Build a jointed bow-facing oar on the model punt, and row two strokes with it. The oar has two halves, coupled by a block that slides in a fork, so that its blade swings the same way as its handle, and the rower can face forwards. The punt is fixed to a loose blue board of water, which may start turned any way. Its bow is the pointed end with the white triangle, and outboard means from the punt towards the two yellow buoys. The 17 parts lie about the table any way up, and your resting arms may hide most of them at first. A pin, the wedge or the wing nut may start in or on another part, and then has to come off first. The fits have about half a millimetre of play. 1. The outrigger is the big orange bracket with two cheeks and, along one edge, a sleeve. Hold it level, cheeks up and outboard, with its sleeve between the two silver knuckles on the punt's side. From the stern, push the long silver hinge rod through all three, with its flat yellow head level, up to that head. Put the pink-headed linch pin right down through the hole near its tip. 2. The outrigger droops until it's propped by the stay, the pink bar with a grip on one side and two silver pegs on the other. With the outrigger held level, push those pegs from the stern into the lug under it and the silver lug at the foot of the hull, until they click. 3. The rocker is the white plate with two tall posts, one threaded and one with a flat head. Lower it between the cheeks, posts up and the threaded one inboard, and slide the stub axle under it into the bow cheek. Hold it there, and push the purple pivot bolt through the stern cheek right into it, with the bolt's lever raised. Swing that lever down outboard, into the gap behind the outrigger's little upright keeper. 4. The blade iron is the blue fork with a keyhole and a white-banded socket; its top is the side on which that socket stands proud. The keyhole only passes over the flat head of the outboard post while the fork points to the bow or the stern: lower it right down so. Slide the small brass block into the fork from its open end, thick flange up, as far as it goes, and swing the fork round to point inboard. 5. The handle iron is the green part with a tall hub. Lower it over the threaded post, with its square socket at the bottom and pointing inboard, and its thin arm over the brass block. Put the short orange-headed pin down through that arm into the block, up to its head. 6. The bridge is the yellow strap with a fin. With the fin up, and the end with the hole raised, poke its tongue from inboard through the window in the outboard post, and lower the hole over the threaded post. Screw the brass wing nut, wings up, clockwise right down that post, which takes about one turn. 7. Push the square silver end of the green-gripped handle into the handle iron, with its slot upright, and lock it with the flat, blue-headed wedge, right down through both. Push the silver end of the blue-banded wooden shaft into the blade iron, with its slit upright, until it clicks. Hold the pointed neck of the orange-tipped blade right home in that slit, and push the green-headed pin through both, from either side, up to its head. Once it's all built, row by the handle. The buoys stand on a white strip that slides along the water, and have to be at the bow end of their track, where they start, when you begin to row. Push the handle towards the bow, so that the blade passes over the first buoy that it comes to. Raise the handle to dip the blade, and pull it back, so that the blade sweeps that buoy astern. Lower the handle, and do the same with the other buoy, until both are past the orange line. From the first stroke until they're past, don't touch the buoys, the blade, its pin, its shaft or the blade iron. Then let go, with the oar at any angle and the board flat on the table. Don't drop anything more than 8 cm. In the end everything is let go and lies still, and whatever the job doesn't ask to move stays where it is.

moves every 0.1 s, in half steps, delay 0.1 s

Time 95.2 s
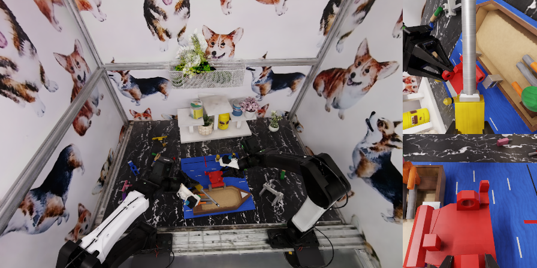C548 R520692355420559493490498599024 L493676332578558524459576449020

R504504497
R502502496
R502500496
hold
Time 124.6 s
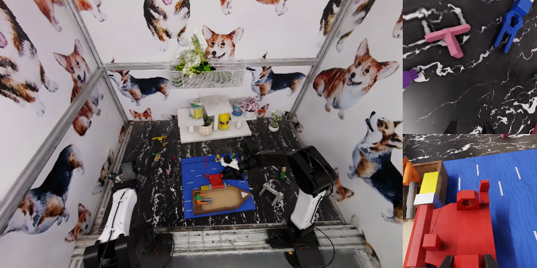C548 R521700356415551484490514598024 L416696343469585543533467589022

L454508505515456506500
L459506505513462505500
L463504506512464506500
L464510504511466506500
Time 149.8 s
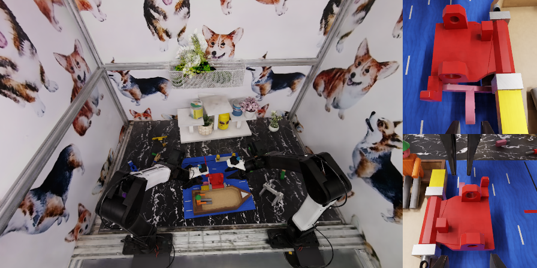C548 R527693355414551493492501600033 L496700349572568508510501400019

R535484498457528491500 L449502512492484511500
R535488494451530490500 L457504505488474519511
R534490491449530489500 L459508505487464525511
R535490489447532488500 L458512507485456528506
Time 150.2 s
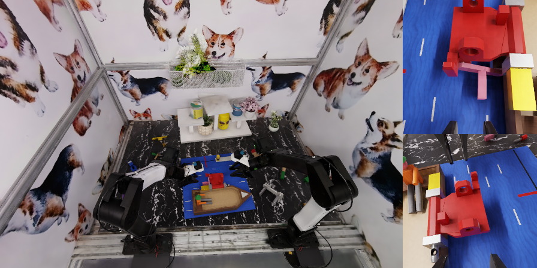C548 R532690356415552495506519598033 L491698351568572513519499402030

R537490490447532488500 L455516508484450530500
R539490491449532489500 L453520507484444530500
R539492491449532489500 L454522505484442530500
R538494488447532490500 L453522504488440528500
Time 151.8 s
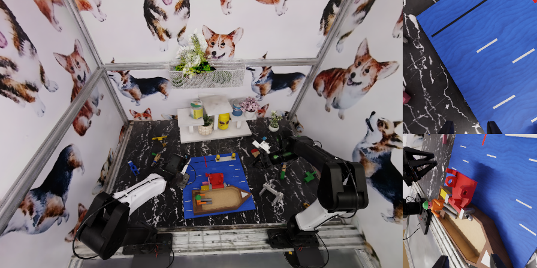C548 R555678357417556499553579530033 L471700356509585551593512464030

R536498483442530494500 L445504519528436508500
R536500483441530496500 L445502519531438505500
R536502483439530495500 L446502517534438504500
R536504483439528495500 L446504517534438504500
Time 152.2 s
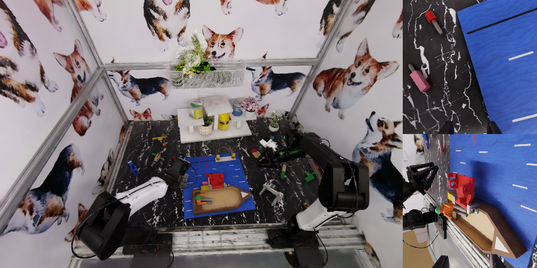C548 R561674357417556501556583504033 L466701358494580560598515490030

R534504482438528497500 L446502517537440503500
R524508483452518497500 L446506517539440503500
R512514481463510497500 L444512511539442503500
R505518482475504496500 L455510508532456503500
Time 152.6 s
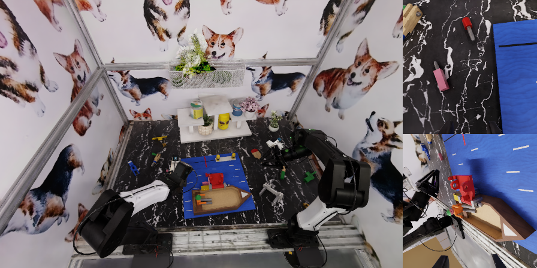C548 R565672357416555500554582483033 L462701359480571568598512515030

R503518486480500494500 L460506508532458503500
R502520488482500495500 L462506507533460502500
R502518488485500494500 L464510504530462502500
R503516490488500496500 L464514499530462502500
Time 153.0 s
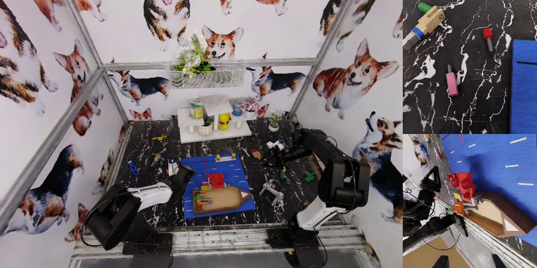C548 R565673356417556498555581478033 L459703361471563572595507531030

R502512492492500498500 L468512501532464503500
R501510494 L470514500535464502500
R498506495 L471508496527470505500
R497504496 L473500495520478506500
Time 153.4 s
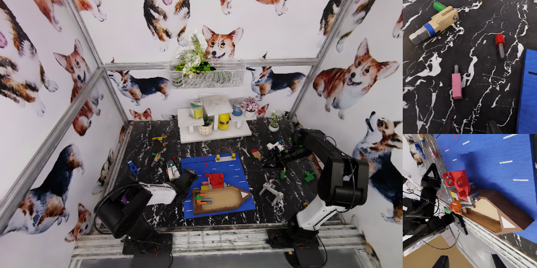C548 R566674355418557497556580476033 L458706361464556575590501543030

R499502497 L473494495515484506500
L474496493511486508500
L475500491508488511500
L473502491505490512500
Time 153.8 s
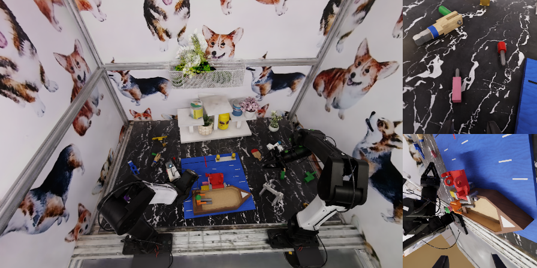C548 R566675355418557496556579475033 L458704362462553576589497546030

L478504491503492511500
L483502493502494510500
L490498497502496505500
L496498498
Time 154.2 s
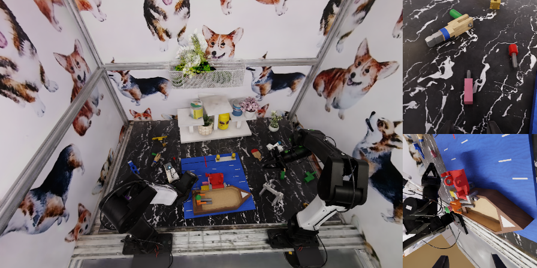C548 R566675355418557496556579475033 L455705361457550575587500549030

hold
hold
hold
hold
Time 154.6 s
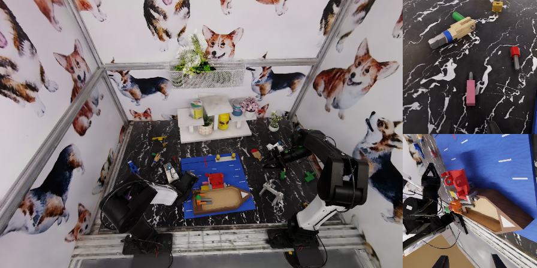C548 R566675355418557496556579475033 L455705361457549576587500549030

L493516514
L485526524
L484532530
L488528532
L496518534502506496500
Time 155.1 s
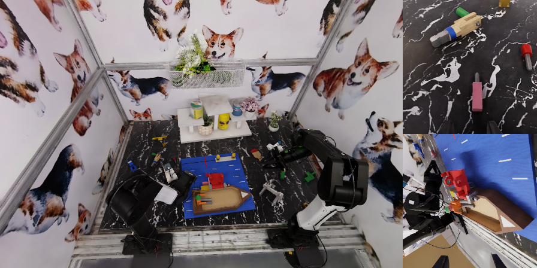C548 R566675355418557496556579475033 L452709363455549574586503551030

L499514531502506496500
L501510523502506496500
L502510522502506496500
L501510521502506496500
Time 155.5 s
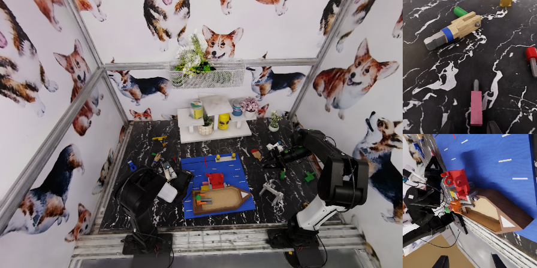C548 R566675355418557496556579475033 L451711366455549575586502550030

L497514519
L497514519
L500510518
L502506514
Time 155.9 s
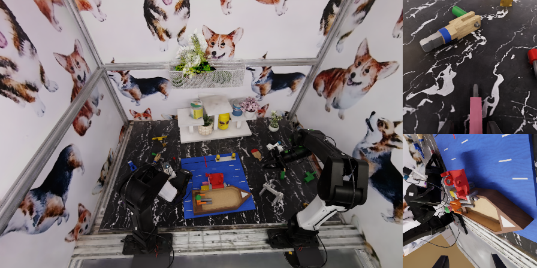C548 R566675355418557496556579476033 L450713368455548575586502550030

L503504511
L504504509
L503504506
L502506505
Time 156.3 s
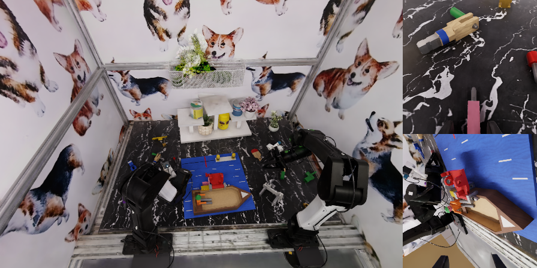C548 R566675355418557496556579476033 L450713369456548576587501550030

L502504505
L503504504
hold
hold
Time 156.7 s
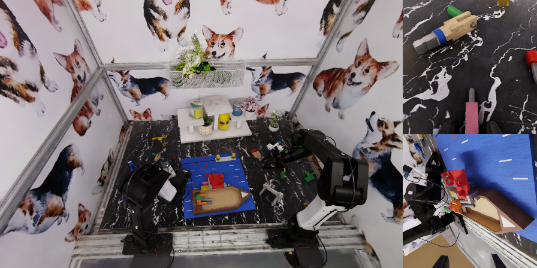C548 R565675355418556496555580476033 L450713369457549576587500549030

hold
hold
L500500500498500499470
L500502500498500499470
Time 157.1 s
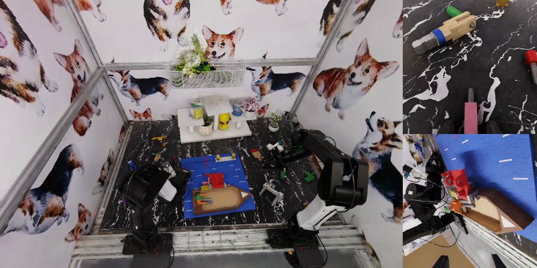C548 R565675355417556496555580476033 L450713369457549576587500549011

L503502499498500499489
L503502499498500499492
L503502499497500501492
L501502498497500501492
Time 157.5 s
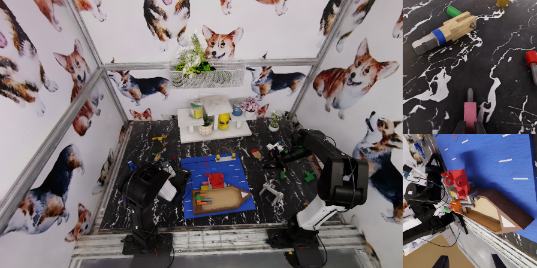C548 R565675355417556496555580476033 L450713370457549576587500549009

hold
hold
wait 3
L499484497
L499466497
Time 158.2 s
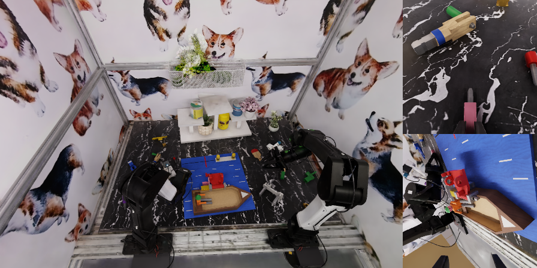C548 R565675355417556496555580476033 L450713370457549576587501549009

L504450497494508508492
L508434502490516515492
L519430503486524522492
L527432501481528528492
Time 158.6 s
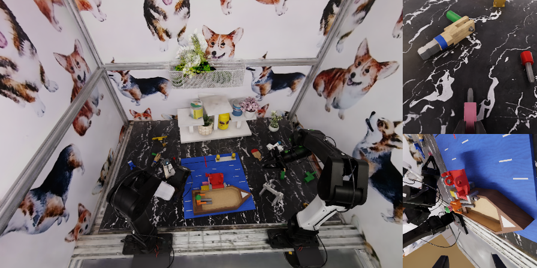C548 R565675355417556496555580476033 L451707368460553575590508543009

L531440496478532534492
L536444492475534534492
L534446491476534537492
L534444491477534535492
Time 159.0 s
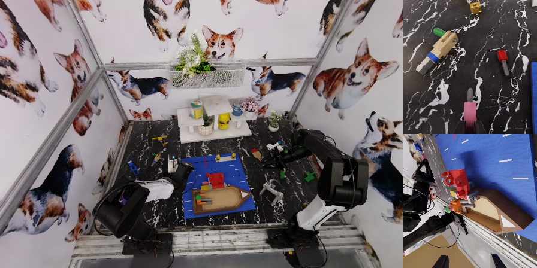C548 R565675355417556496555580476033 L457699367465558574593526525009

L536444492479534536492
L536442492480536535492
L536440492480536535492
L536438492481536533492
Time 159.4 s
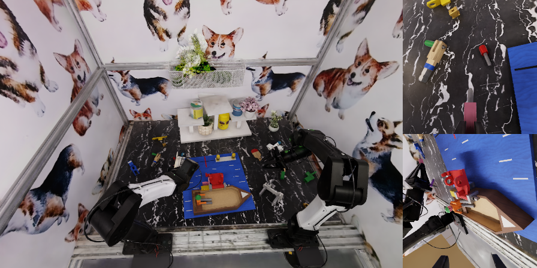C548 R565675355417556496555580476033 L463693365468562571590543503009

L538438493482536534492
L539440491483536532492
L539440491483538532492
L538438493483538532492
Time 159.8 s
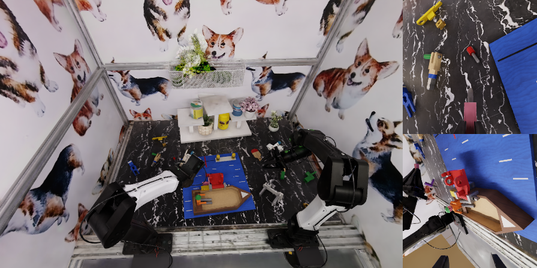C548 R565675355417556496555580476033 L469686363472567569581555480009

L538438493485538533492
L538440493485538533492
L539446491485538533492
L539452494482538534492
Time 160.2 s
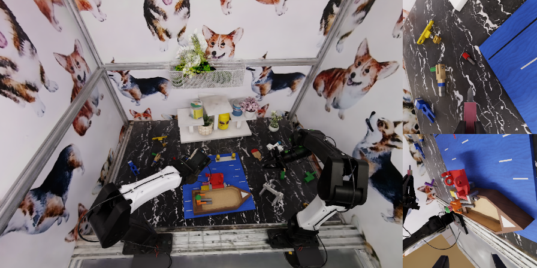C548 R565675355417556496555580476033 L476678360475570567566563459009

L542456493482540534492
L542456493482540534492
L546460490483540532492
L549462489485540533492
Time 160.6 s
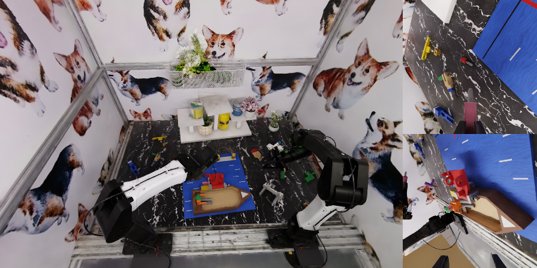C548 R565675355417556496555580476033 L483672358477573564546566440009

L551470488485540533492
L553476489485540533492
L553482489484540530492
L556486489484542530492
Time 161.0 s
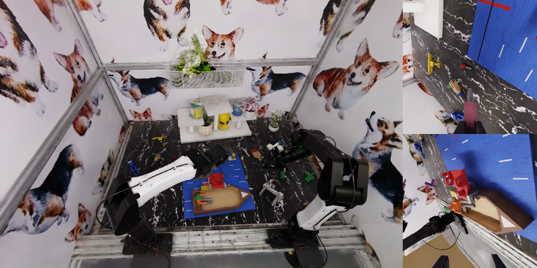C548 R565675355417556496555580476033 L491669355478577560522564427009

L556492489485542528492
L558498488487542529492
L557506489487542529492
L559510490487542529492
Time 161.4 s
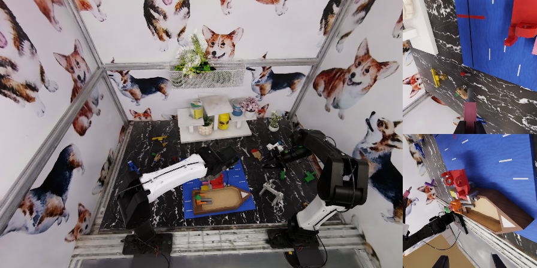C548 R565675355417556496555580476033 L499670352479579557496557418009

L558512492486542527492
L558514492486544527492
L558516492486544527492
L561516491486544527492
